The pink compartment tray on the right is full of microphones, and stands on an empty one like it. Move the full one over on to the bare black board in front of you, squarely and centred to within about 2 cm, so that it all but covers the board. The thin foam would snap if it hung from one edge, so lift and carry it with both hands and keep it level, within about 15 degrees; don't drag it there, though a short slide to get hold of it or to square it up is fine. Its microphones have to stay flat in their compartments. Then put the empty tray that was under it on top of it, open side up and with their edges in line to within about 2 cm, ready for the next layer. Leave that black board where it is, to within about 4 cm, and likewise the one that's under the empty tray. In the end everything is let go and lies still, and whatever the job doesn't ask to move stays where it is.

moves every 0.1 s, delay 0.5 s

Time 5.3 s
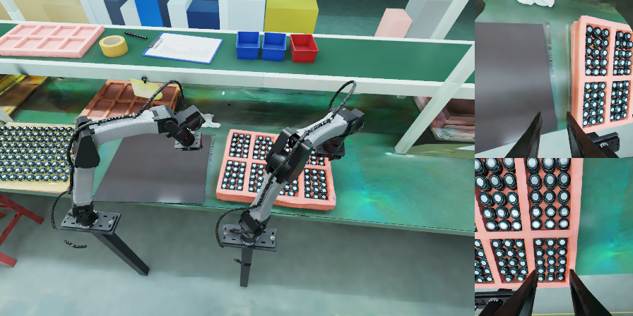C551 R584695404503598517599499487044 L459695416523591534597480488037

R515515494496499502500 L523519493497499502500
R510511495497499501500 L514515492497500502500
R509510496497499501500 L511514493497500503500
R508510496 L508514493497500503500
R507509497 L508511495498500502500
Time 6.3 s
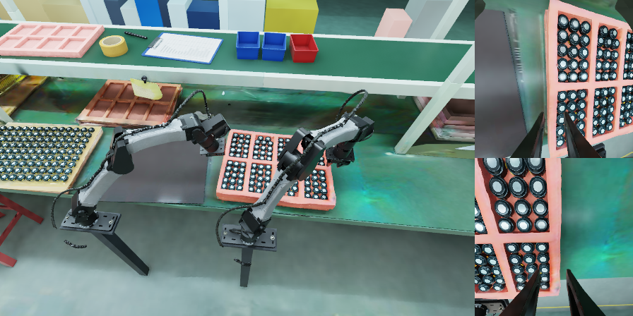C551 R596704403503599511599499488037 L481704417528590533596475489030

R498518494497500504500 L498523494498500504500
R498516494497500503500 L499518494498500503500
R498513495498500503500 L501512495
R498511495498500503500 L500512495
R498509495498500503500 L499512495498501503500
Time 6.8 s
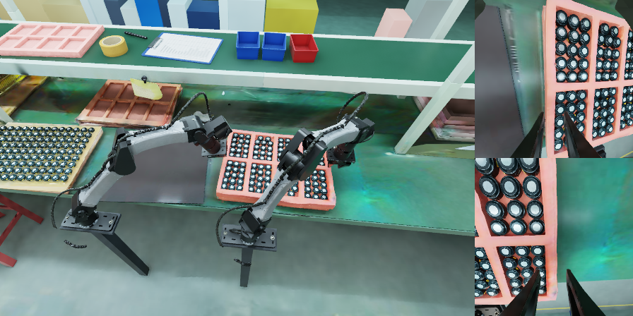C551 R597706403504599512599497488037 L482706416528590533596474490030

R497508494498500503500 L498512495498501503500
R497508494498500504500 L498511495498501503500
R496507494497500504500 L498511495499501503500
R496506494498500504500 L497511495499500503500
R497506495498500503500 L497511495499500503500
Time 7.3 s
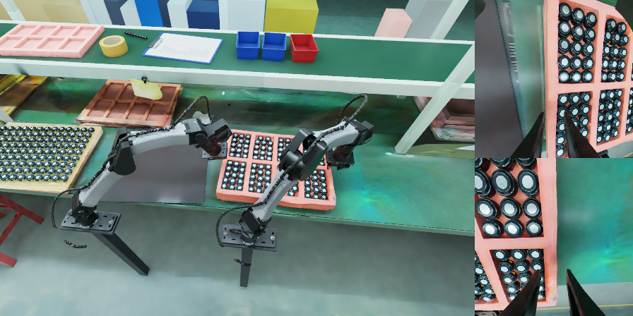C551 R598709403504599511599497488037 L482709416527591532596475490030

R498506495498500503500 L498508495499500503500
R497506495498500503500 L498506495
R497506495498500503500 L498506495
R497506494498500503500 L498506495
R496506494498500504500 L498506496
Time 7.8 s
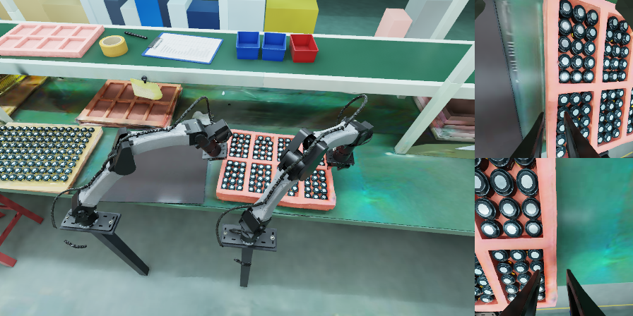C551 R598709403504599511599497488037 L482710416527591532596475490030

R496506494498500504500 L498506496
R496506494498500504500 L498506496
R497506494498500504500 L498506496
R497506494498500503500 L498506496
R497506495498500503500 L498506496
R497506495498500503500 L498505497
R496506494498500504500 L497505498
R496506495498500504500 L498502500
R496506495498500504500
R497506495498500503500
R497506495498500503500
R497506495498500503500
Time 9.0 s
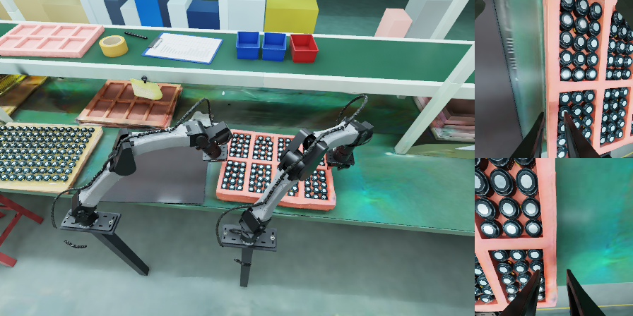C551 R598709403504599511599497488037 L482712415526591531597476490030

R496506495498500504500
R496506495498500504500
R497506495498500503500 L500498501
R497505495498500503500
R497505496498500503500
R497505496498500503500
R497506495498500503500 L500499501
R497506495498500503500 L500500501
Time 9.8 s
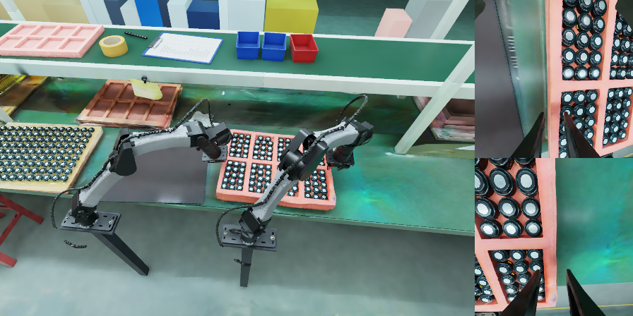C551 R598710403504599511599497487037 L481712414525592531597477490030

R497511494498500504500 L501502501
R496515493498500505500 L501504500
R496520493498500505500 L502508500
R496523493498500506500 L502512499501501500500
R496524496498499505500 L502518499
R497523497499499504500 L501523499
R497521498500499503500 L502520499
R498518499 L503517500
R499513499 L502513500
R497511500 L501510500
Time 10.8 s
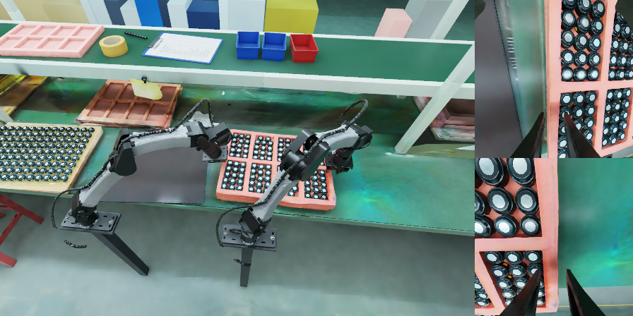C551 R597714402501600509599500487037 L482713415525592531597477490030

R495510499499500503500 L501508499
R494509499499500504500 L499508499
R492510498499500505489 L499509498500500501490
R490510498499500505489 L498509497499501502490
R487514496497500506488 L497512495498501504489
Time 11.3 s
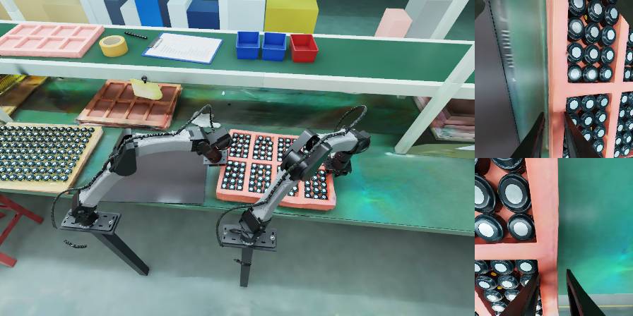C551 R598719401502600509599499487037 L482719415525592531597477490030

R487517494496500507493 L495516494497501505494
R486521492494500508500 L491522492496501507500
R485525490493500509500 L486525491495501509500
R485527489493500509500 L485527491495501510500
R484529487493500510500 L483530490494501511500
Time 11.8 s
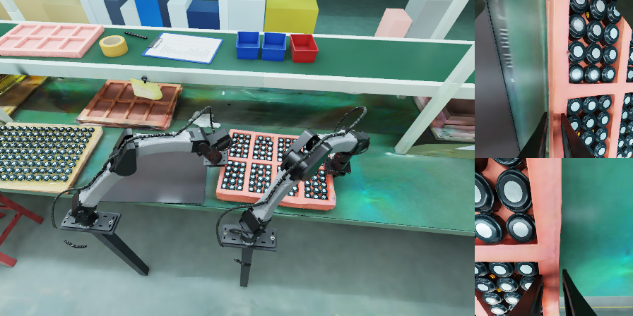C551 R597720401500600509599501488026 L482720414525592532597477490020

R482531487492500510500 L481533488493501512500
R482531487492500511500 L480533488493501512500
R481531487492500511500 L480533488493501512500
R481531487492500511500 L480534488493501512500
R481531487492500511479 L480533488493501511485
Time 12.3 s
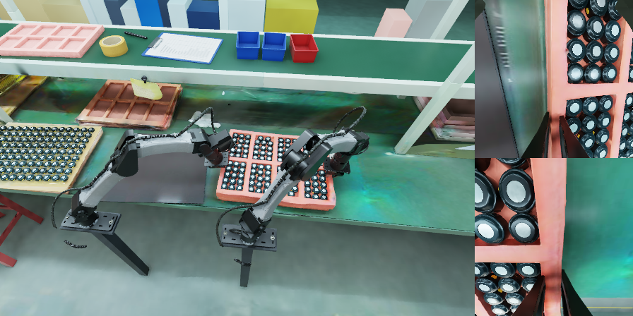C551 R597721401500600509599501488021 L483721414525592531597478490015

R481530487492500511479 L481532488493501511485
R483528488493500510480 L480532488493501511486
R484525489493500509490 L480533488493501511486
R485523491494500508490 L480533488493501512486
R487521492495500508490 L480534488493501512490
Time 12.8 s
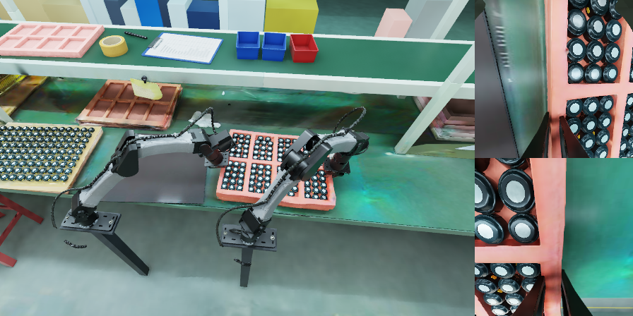C551 R597721401500600509599501488021 L483721414524592531597478490015

R487521491495500508490 L480533488493501512490
R487521491494500508490 L480533488493501512490
R487521491494500508490 L480533488493501512490
R487521491494500508490 L480533488493501512490
R487521491494500508490 L479534488493501512490
R487521491494500508490 L480534488493501511490
R487521491494500508490 L480534488493501511490
R487521491494500508490 L479534488493501511490
R495509497498500503490 L487515496497499506490
R503497503503500499490 L494496504501498501490
R511485508506501495490 L501478512505497496490
R517474513510501492490 L508460519509496490490
R516474513510501492490 L508461518509496491490
R516474512509501492490 L507461516509496492490
R515470512509501492490 L507457515509497491490
R515466512509501492490 L507453515508497491490
R515460512509501492490 L506447515508497491490
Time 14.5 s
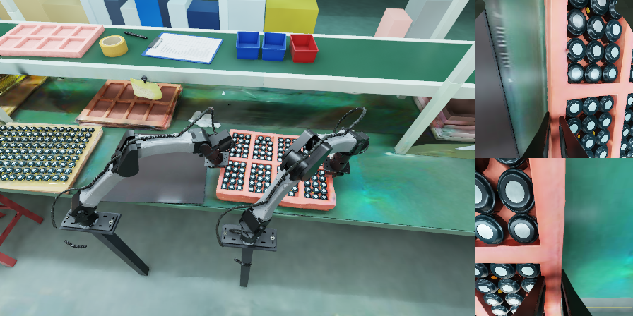C551 R597721401500600509599501487021 L483721414524592531597478490015

R515454511509500492490 L506440515509497491490
R515450512510500492490 L506438516509497491490
R514449512510501491490 L506438517509497490490
R511451512510501491490 L503441518510497490490
R508453512510500491490 L500444518510497490490
R503452513510500491490 L495445519510497489490
R498451513510500491490 L490443519510497489490
R489450514511500491490 L482441519510496489490
R482452513511501492490 L475437520510497490490
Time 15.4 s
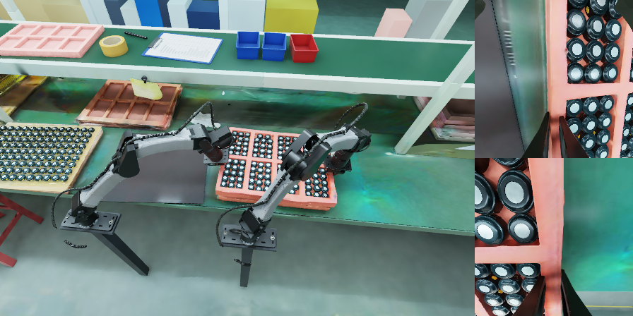C551 R596717401498600509599503487021 L482715413522593531597480490015

R475456513512501493490 L468439522510497490490
R472460516512500494490 L466442523511496489490
R471463518512500494490 L465446524511496489490
R472466519513500494490 L466450523511497488490
R472468517513501494490 L467452524511497489490
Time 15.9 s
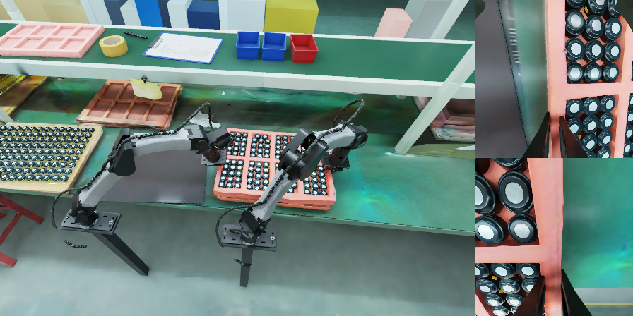C551 R593714402500600507599501488021 L479715412522593530598480491014

R472469517513501494490 L467454523511497488490
R472470518513501494490 L467455523511497489490
R472470519513500494490 L468457523511497488490
R472471520513500495490 L468458523511497488490
R473472520513500495490 L469459522511497488490
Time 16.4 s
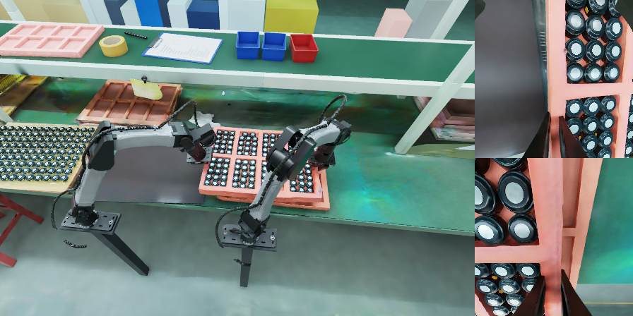C551 R578711403500600507599501489021 L464713412520593531598482492014

R473473520513500495490 L469460522511497488490
R472474519513500496490 L469461522511497489490
R472475520513500496490 L469462521511497489490
R472475520513500496490 L469462521511497489490
R471475520513500496490 L469464521511497489490
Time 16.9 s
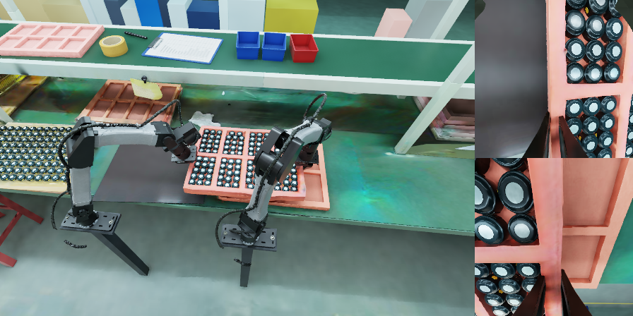C551 R564711404500600507599501490021 L450712413519593531598482492014

R471475520513500496490 L470465521511497489490
R471476521513500496490 L471466521511497488490
R471476522514500496490 L471467521512497488490
R471477522514500497490 L471467521512497489490
R472477522514500497490 L472467522512497489490
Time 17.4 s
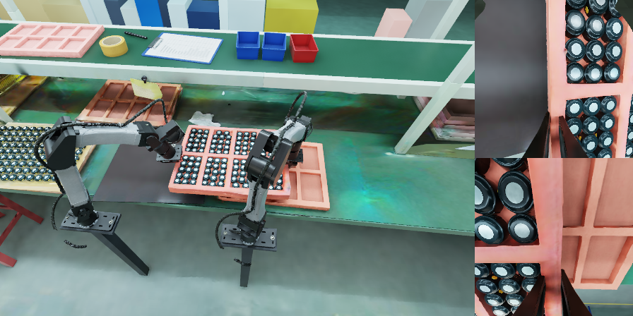C551 R549711406499600507600501490021 L435712413519593531598483493014

R472477522514500497490 L473468522512497489490
R471477522514500497490 L472469521512497489490
R470478522514500497490 L472470521513497489490
R470478522514500498490 L472470521513497489490
R470478522514500498490 L472471522513497489490
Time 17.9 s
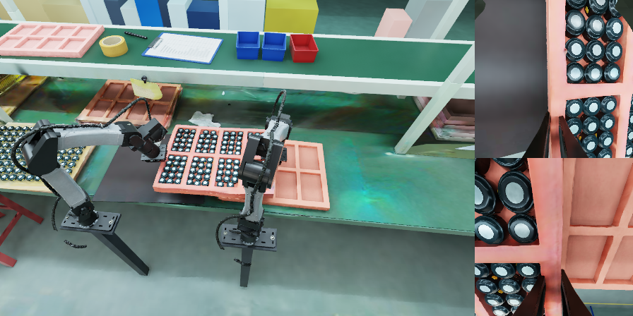C551 R532711407499600507600502491021 L418712414518593531598483494014

R469477522514500499490 L473471522513497489490
R469478521513500499490 L473471521513497489490
R468478521513500499490 L472472521513497490490
R468478521513500499490 L472472521514498490490
R468479521513500500490 L471473521514498490490
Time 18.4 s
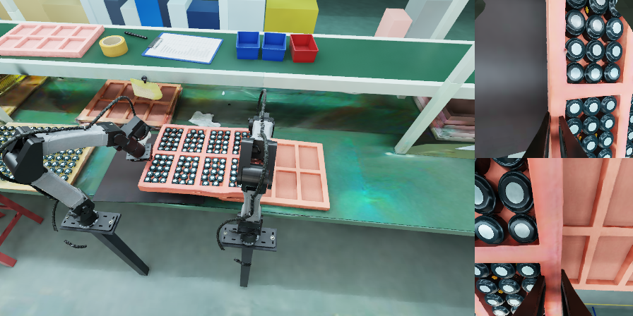C551 R518712408499600507600502492021 L403712415517593531598483495014

R468479522512500500490 L471473521514497491490
R467479522512499500490 L471473522514497491490
R468479522511499500490 L471473523515498492490
R467480523510500500490 L470473525516498492490
R467480523510500500490 L469473525517498493490
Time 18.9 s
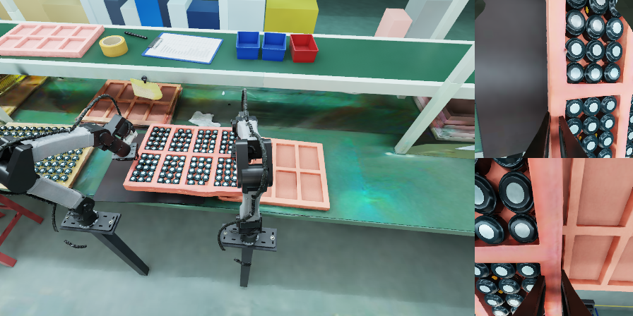C551 R503712409499600508600502492021 L389712415517593531598483495014

R468480522509500500490 L469474526518499493490
R468479521509500500490 L468474525518499494490
R469479520509500500490 L468475525518499494490
R469481518509500500490 L468476525518499495490
R470482518508501500490 L468478525517500495490
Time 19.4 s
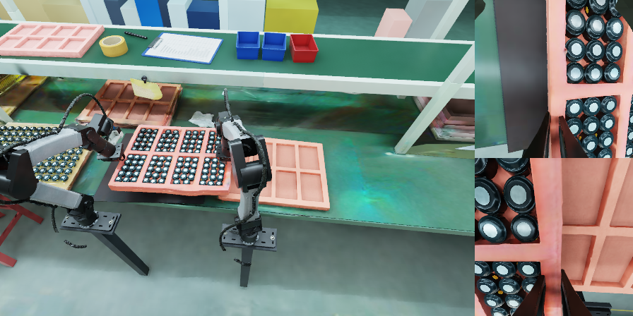C551 R488712410498599510600503494021 L374712414517594529599483497014

R471486518508501500490 L469482526517500496490
R473490518508501500490 L470487527517500496490
R478496518508501500490 L476494528517501496490
R483501519508501500490 L480499529518501496490
R490506520509501500490 L487504530518501496490
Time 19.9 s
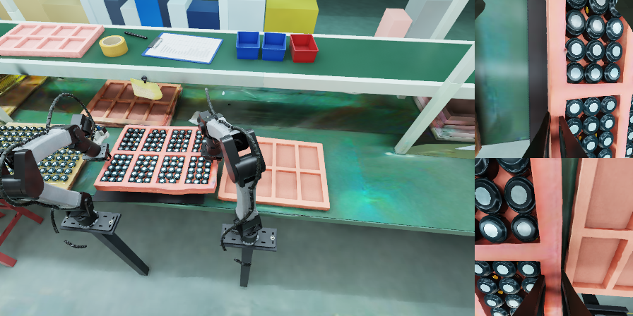C551 R473712412497599511600503495021 L359713414516594530599483499014

R495509520509501500490 L492507531519501496490
R499509520510501500490 L496505532520501496490
R500508520510501501490 L497503532520501497490
R501504517508501500490 L499499529517500497490
R502503511505501500490 L500498522514500496490
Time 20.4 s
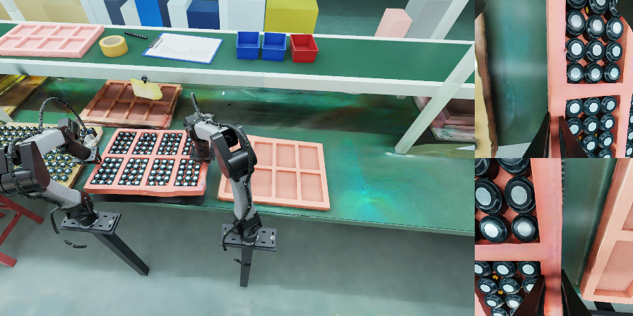C551 R463717412497599510600504496021 L348717413516595528599483500014

R503500506502501500490 L501497515510499496490
R505500502500501499490 L503498508507499495490
R506503497497501498490 L505500502504499495490
R507506493495501498490 L506504496501499494490
R508509489494501497490 L508506490498499493490
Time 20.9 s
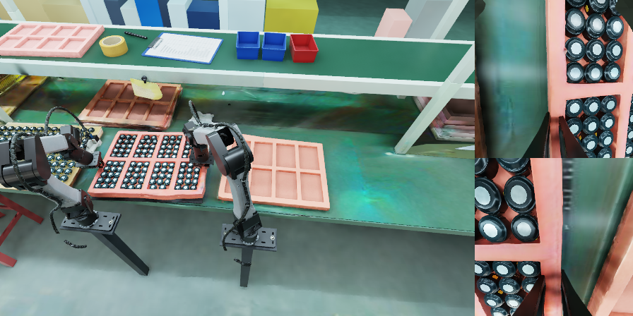C551 R461726415497599514600503497021 L346726416517593532599483498014

R509510486492500497490 L509508486495499493490
R510513484491500496490 L509510482494499493490
R510514482491500496490 L510511481493498493490
R511516481490500495490 L510512479492498493490
R512517479489500495490 L511514476491498492490
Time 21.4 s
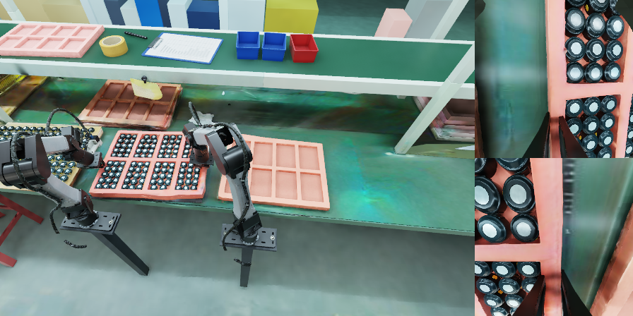C551 R461727416498599515600503497021 L346728417517593534599483498014

R513519478488500495490 L512515473490498492490
R513520476488500494490 L512516471489498492490
R513520476488500494490 L512517470488498492490
R514521475487500494490 L513517470488498492490
R514521475487500494490 L513517470488498492490
R514520476487500494490 L513517470488498492490
R514520476487500494490 L513517470488498492490
R514520476487500494490 L513517470488498492490
R513520475487500494490 L513517470488498492490
R514520475487500494490 L513517470488498492490
R514520475487500494490 L512517470488498492490
R514520476487500494490 L513517470488498492490
R512517480490500495490 L510513477491499493490
R509513485492500496490 L508509484495499495490
R507509489494501496514 L505505490498500496514
R505506494497501497508 L503502497501500498508
R505506493497501497507 L503501497501500497506
R502505493496500499500 L506501497501501496500
R503504493496500499500 L505500495500501497500
R502503493496500498500 L506499495500501497500
R502495493497500499500 L506492496501501497500
R502488493497500499500 L505484497501501497500
R502478493497500499500 L505474497501501497500
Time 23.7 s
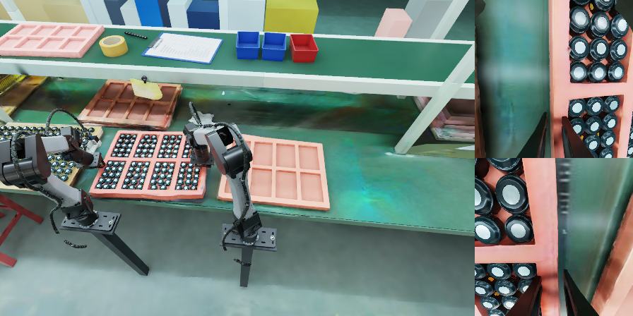C551 R462728416499599515600501496029 L345728416516593534599484499022

R503469493497500499500 L505466499502501497500
R510465495 L513467499503501497500
R517465496 L521471497502501496500
R526470497 L532480494500501496500
R532476499499501499500 L536484495500500496500
R535483499 L537489496501499497500
R536488497 L536490498502498497500
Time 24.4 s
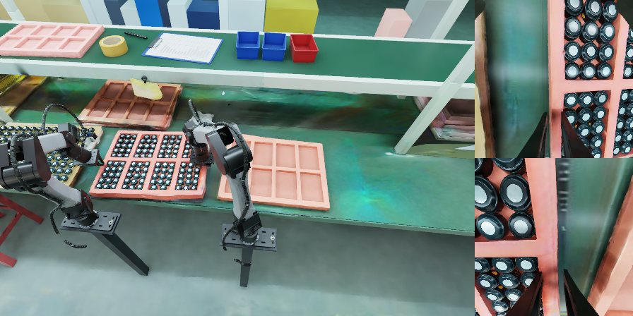C551 R462725415500599512600501496029 L345722416516593533599484499021

R536491495 L535492499502497497504
R536493494 L535495499502497497500
R535493495 L535496499502496498500
R534493496 L535495501503496498500
R533493497500497501500 L535495502503496497500
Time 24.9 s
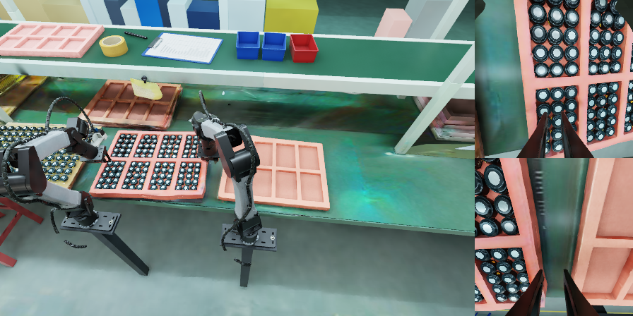C551 R472717416501599513600500493029 L358716415519593531598482495021

R533493497 L534495503503495497500
R533494497500497501505 L535495505503495497500
R533494497500497501505 L536494506504496497500
R532494497 L536492508504496496506
R532494496499497501500 L536491508504496496506
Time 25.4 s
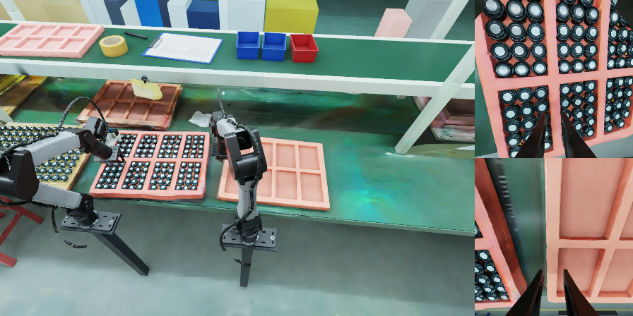C551 R487716416502599512600499492029 L373715414520593530598482493025

R531494496500497501500 L537492508504496496500
R531494496500497501500 L538492506504497496500
R531493496500497501500 L538493506504497496500
R531493497500497501500 L538493506503497496500
R531493497500497501500 L538493506503497496500
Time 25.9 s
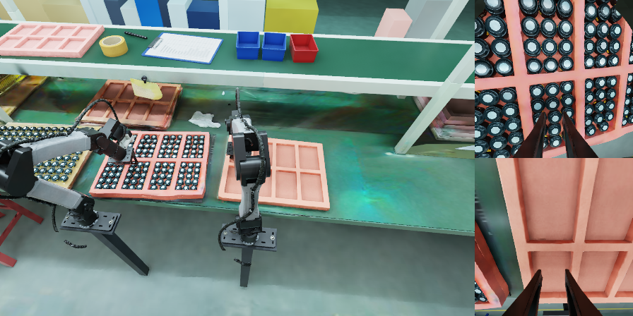C551 R502715417502599511600499491033 L387716413520594529598482493029

R531493499500497501500 L538493505503497496500
R531492500500496502505 L538493504503497496505
R531492503501496502505 L538493504503497496505
R531494503500496502500 L538493504503497496500
R530496502499497502500 L538493504502498496500
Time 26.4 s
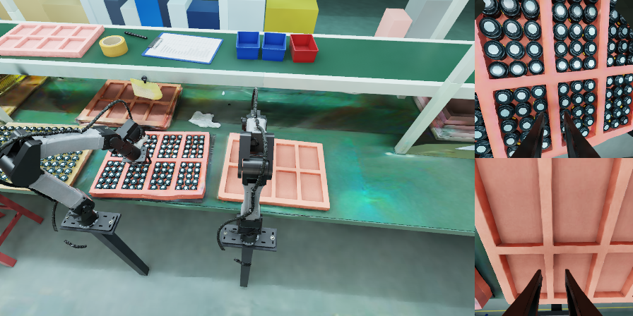C551 R517715417503599511599498489033 L402715413520594529598481492030

R530496502499497502500 L538493504502498496500
R530496502500497502500 L538494503502498496500
R531495502500497502500 L537495502502499497500
R531496502500497502500 L536495501501499497500
R531496502500497502500 L536495501501499497506
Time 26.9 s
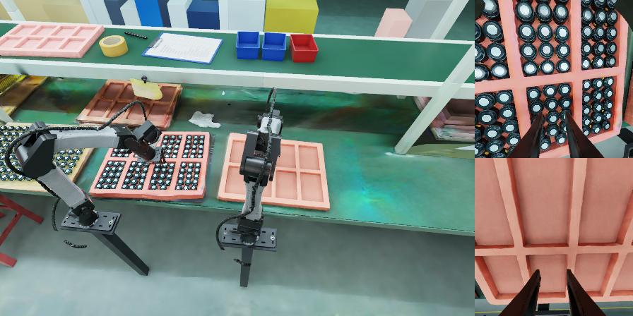C551 R530714417503599511599498489038 L415715413521593530598481492034

R530496502500497502500 L535495500501499498505
R530496501499497502505 L534496499
R530496502499497502505 L534497498
R530496501499497502500 L533497499500499499500
R530497500500498503500 L533498498
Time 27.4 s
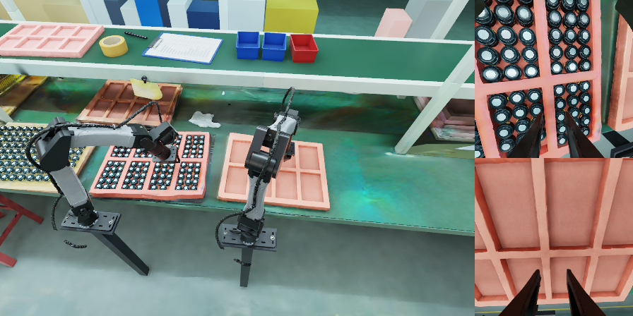C551 R546713417504599511599498488038 L432714414523592531597478492036

R530497500500498503500 L532498498
R530497500500498503500 L532498498499499499500
R530497501499498503500 L532498498499500499505
R529497501499498503500 L532498498499500500505
R529498500499498503500 L532499497499500500505
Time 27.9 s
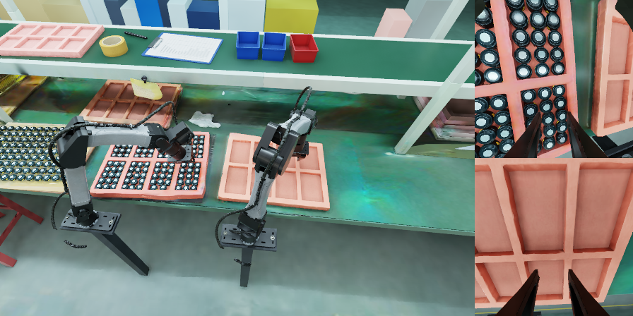C551 R558713418504599510599497488042 L447713414525592532597477491040

R528498499499498504500 L532500496
R528499499499498504505 L530501496
R528500499500498504505 L530502497
R525502499499498504500 L527504497
R522503498499498504500 L524505497
